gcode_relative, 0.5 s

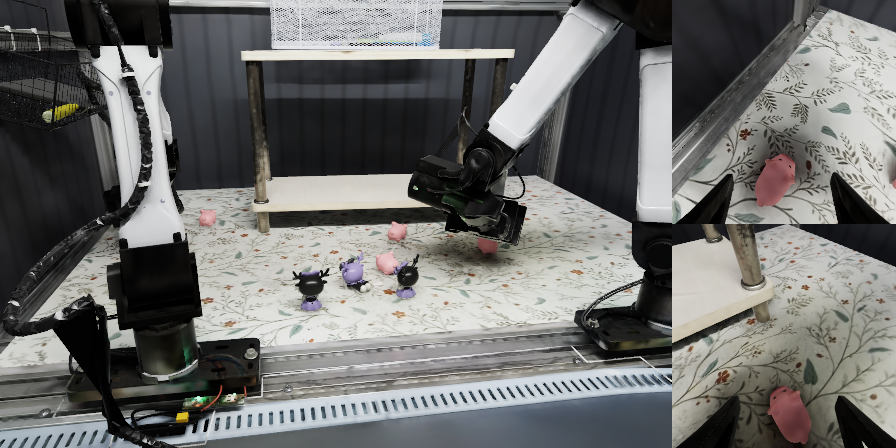R 288 -201 52, 69 -51 -51, -60 -80 -1, 76. L 420 439 52, 64 41 -65, 54 -84 0, 77. Camera -445 175 364, 92 -12 -37, -13 -99 0

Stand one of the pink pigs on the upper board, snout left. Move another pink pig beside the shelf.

T1 G91 G1 X1.2 Y0.7 Z-1.4 A0.2 B0.0 C0.0 S76.5
T2 G91 G1 X0.7 Y0.5 Z-1.4 A0.1 B0.2 C0.1 S77.5
